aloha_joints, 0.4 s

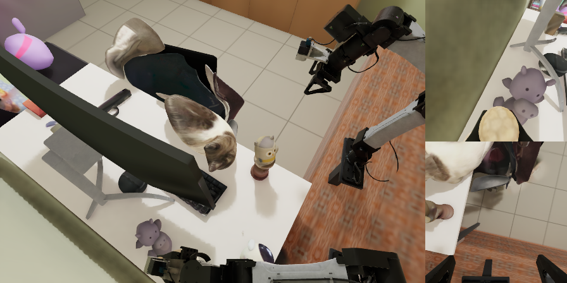R joints -12 78 96 -84 -6 -12, 273 -272 297, 43 1 -90, 2 -100 -1, 95. L joints 19 106 64 13 12 -2, 507 369 143, 88 9 -47, 17 -98 13, 24. Camera 354 380 852, 20 -49 -85, -93 -37 0
[0.336, 1.848, 1.111, 0.235, 0.208, -0.042, 0.26, -0.208, 1.354, 1.684, -1.474, -0.098, -0.211, 1.00]

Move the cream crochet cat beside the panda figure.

[0.324, 1.775, 1.172, 0.114, 0.195, -0.047, 0.14, -0.208, 1.354, 1.684, -1.474, -0.098, -0.211, 1.00]
